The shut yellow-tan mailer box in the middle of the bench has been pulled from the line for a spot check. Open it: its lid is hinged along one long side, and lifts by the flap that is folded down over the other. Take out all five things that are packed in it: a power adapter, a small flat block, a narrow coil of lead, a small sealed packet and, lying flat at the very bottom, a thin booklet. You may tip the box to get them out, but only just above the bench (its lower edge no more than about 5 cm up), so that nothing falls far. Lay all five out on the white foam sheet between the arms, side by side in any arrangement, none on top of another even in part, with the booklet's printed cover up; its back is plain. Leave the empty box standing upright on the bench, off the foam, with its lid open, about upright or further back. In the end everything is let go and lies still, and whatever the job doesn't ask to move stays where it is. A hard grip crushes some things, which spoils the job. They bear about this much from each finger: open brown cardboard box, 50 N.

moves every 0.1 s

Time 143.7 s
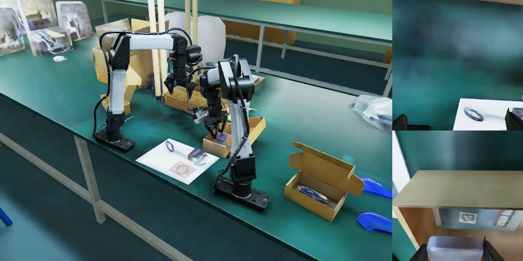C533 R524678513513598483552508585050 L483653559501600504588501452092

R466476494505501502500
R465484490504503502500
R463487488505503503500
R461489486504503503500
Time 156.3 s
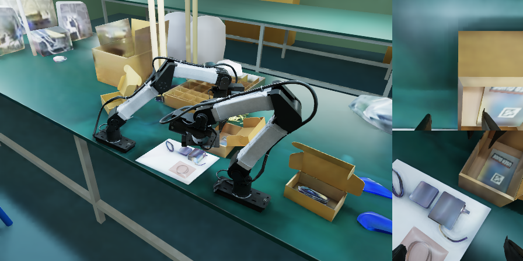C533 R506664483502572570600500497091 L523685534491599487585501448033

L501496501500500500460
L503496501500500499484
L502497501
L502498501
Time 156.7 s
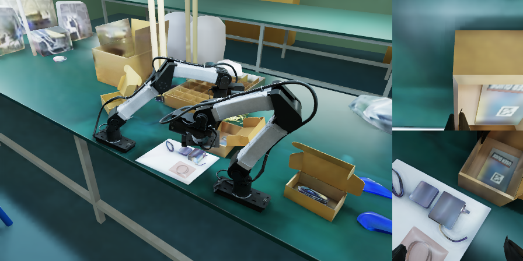C533 R506664483502572570600500497091 L523684533491599487585501448003

L502498501
hold
hold
L499503500
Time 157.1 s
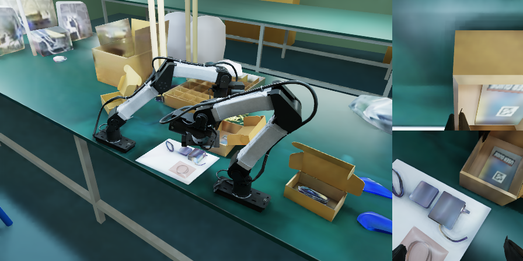C533 R506664483502572570600500497091 L524683534492599487585500448003

L499503500
L499502500
L499502500
L499502500
L499502500
L499502500
L499502499
L499502499
L499502500
L499502500
L503488503504501493500
L507474505509502486500
L508465507512503481500
L510459507515504477500
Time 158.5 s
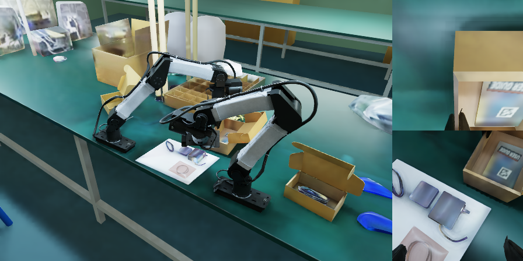C533 R506664483502572570600500497091 L526682535502600492585494447003

L507463506516505478500
L504469506516505480500
L503474507516504481500
L503476508516504481500
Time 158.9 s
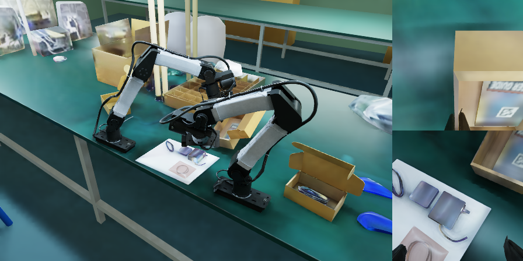C533 R506664483502572570600500497091 L530673537530595508578480441003

L504476508516504480500
L504475507516504480500
L503477507516504481500
L503478507516504481500
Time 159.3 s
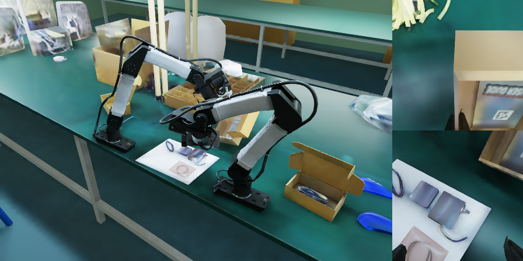C533 R506664483502572570600500497091 L534669539553583519569471434003

L503480508516504481500
L502482507516503481500
L502484507517503481500
L502486506517503481500
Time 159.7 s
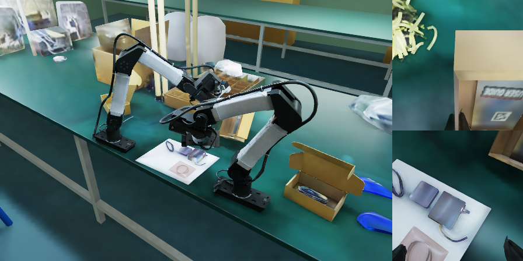C533 R506664483502572570600500497091 L538666541572564528558466426003

L501488506516503481500
L501490506516503482500
L501491505516503482500
L502495505516503483500
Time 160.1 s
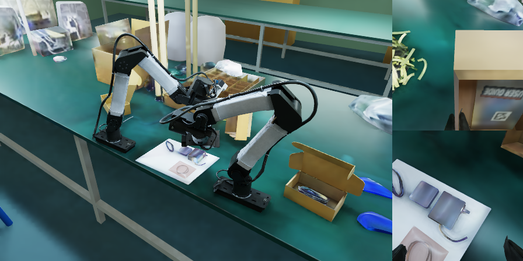C533 R506664483502572570600500497091 L541661543587536533545464419003

L502506505516503485500
L502518506515503487500
L502519506515502488500
L503514505515503488500
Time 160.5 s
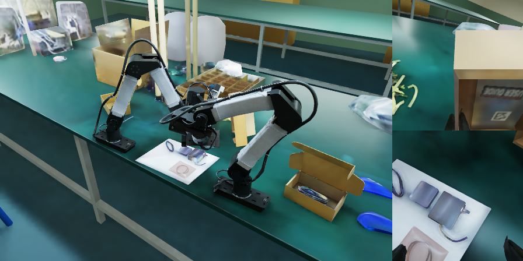C533 R506664483502572570600500497091 L543661543594512533535467413003

L503509507515503487500
L504507508515503486500
L504508506510503492500
L506506503506502498500
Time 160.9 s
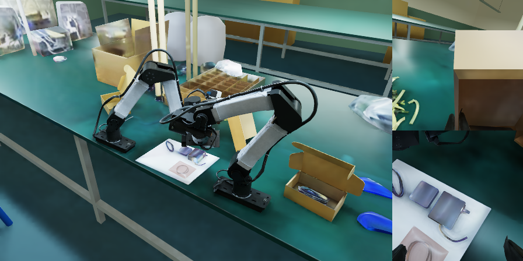C533 R506664483502572570600500497091 L544666546595494532529475408003

L514494504503502498500
L521488507502501496500
L526492510501501497500
L525496511
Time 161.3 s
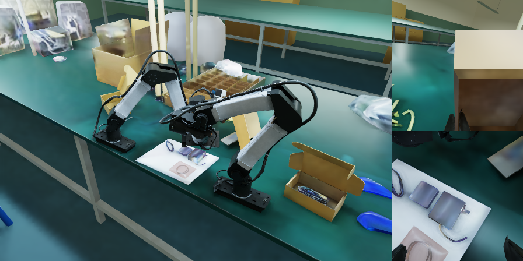C533 R506664483502572570600500497091 L550664547595492531528476407003

L522496510
L514495507
L512495506
L512497506
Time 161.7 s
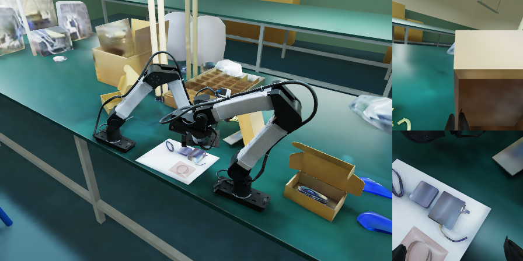C533 R506664483502572570600500497091 L555664549595491530528476407003

L513497506
L512496506
L511496506
L510496506
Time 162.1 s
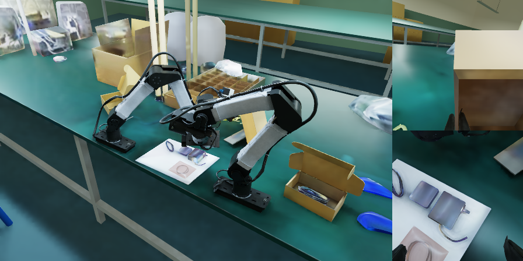C533 R506664483502572570600500497091 L558664550595491530528476407003

L510497507
L508497506
L505497505
L504497504
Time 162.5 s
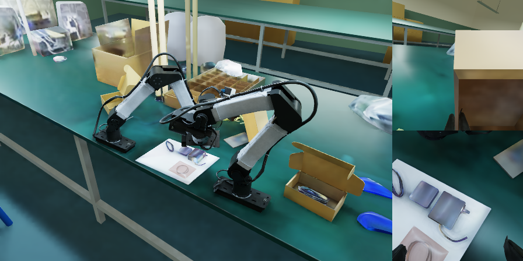C533 R506664483502572570600500497091 L560664551595491530528476407003

L503497503
L503497503
L503498503
L502499503
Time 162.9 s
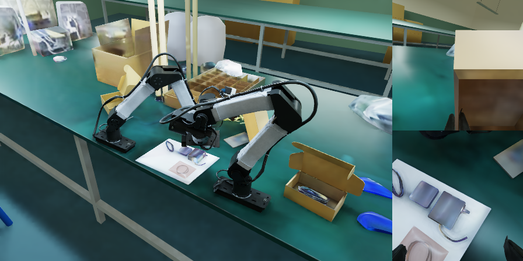C533 R506664483502572570600500497091 L561663551595491530527476407003

L501500502
hold
hold
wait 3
L497497501495498505500
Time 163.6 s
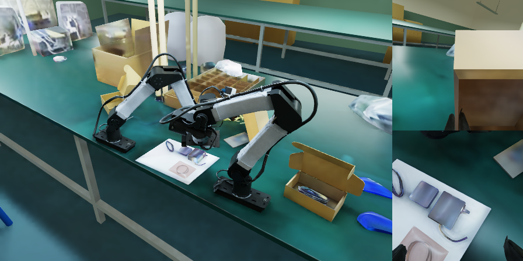C533 R506664483502572570600500497091 L561664551595492530527476407003

L494496501490496511500
L486489503487494513500
L477477503485492511500
L468478505484491511500
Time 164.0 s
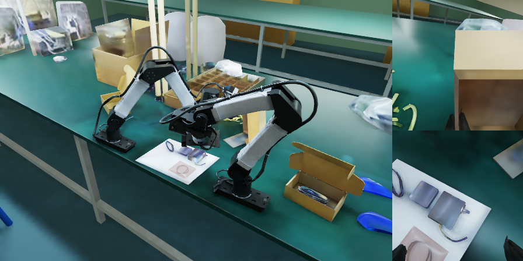C533 R506664483502572570600500497091 L557668553593517533537472411003

L462479506484490511500
L457478506484490510500
L454478508485490510500
L466481509489492505500
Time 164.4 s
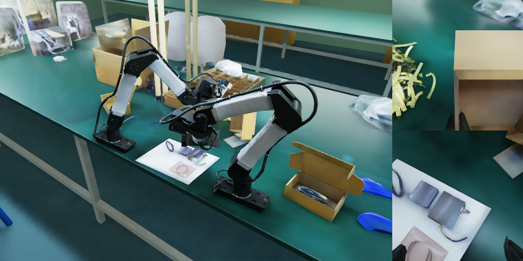C533 R506664483502572570600500497091 L545665553585539536549466420003

L465484510490492504500
L458492509489492508500
L460493507490493508500
L461487507490494505500
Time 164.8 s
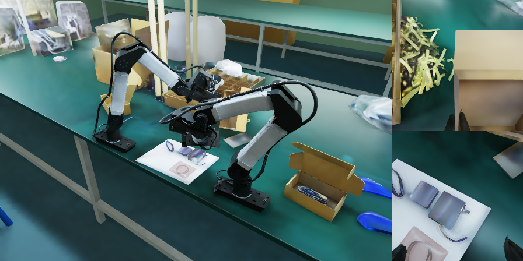C533 R506664483502572570600500497091 L535664556578551538558465427003

L458490506489494507500
L457495505490495507500
L458495504490495507500
L455498503489495508500
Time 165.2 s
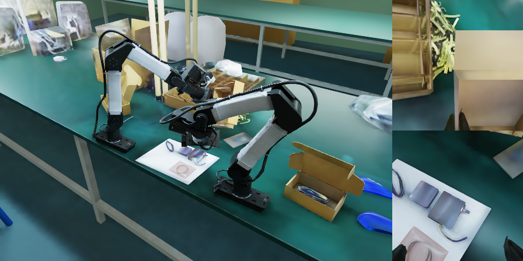C533 R506664483502572570600500497091 L521663559568565536568465435003

L456499503489495508500
L456499504490495508500
L455501504489496509500
L457502503490496508500
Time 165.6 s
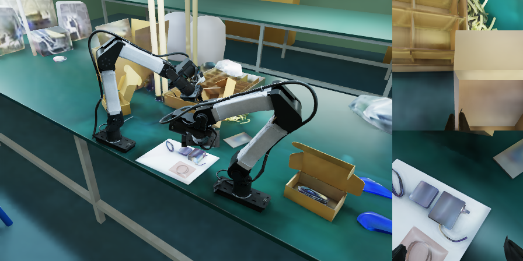C533 R506664483502572570600500497091 L507664562556577531576467444003

L458502503490496508500
L457503501489496509500
L460503501490497508500
R507500508496505502500 L462502502490497508500
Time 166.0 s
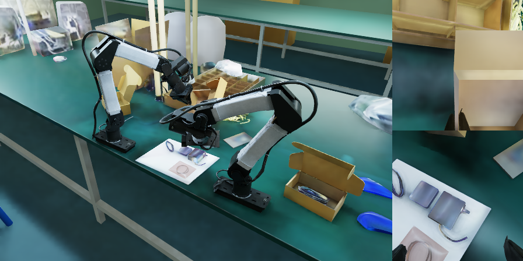C533 R507664483503572569600500496091 L493667564543587523584471453003

R515500516492509504500 L461502502490497509500
R515500517491509505500 L467500502492498507500
R512499519490509508500 L470498504492498507500
R512498522489510509500 L468499505491498509500
